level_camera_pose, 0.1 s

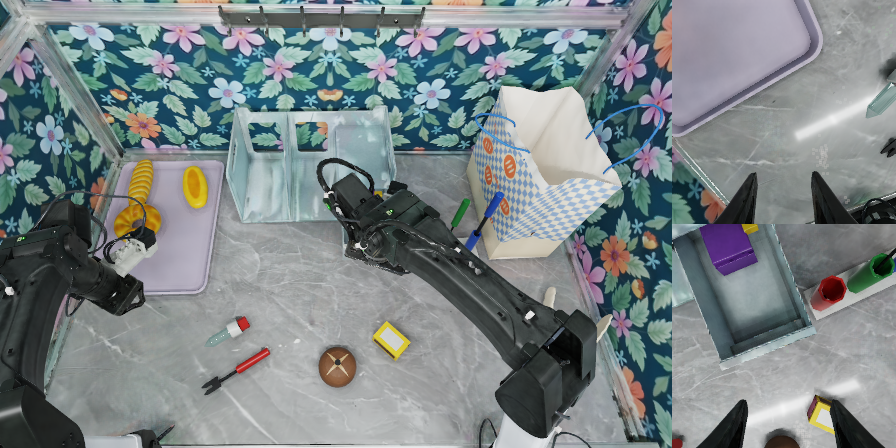R 89 667 355, 11 92 38, 94 3 -34, 62. L -371 711 280, 7 99 15, 89 1 -46, 39. Camera 853, 1 85 53, 100 -1 0
R522667339511592538594503466062 L407678320507599515589501454039

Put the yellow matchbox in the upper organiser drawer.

R525674330520591535588499453063 L407678320507599515589501454040
